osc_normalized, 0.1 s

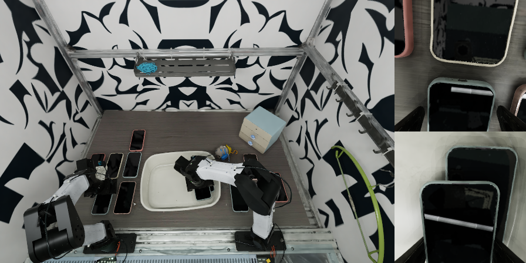R 239 -69 33, 23 -14 -96, 16 -97 18, 74. L 222 385 18, 24 5 -97, 10 -99 -3, 90. Camera -128 -42 885, 63 -1 -78, -2 -100 0

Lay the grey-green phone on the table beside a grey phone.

[0.004, -0.010, 0.138, 0.015, -0.003, -0.015, -0.32, 0.017, -0.099, 0.108, -0.010, 0.006, -0.003, -1.00]
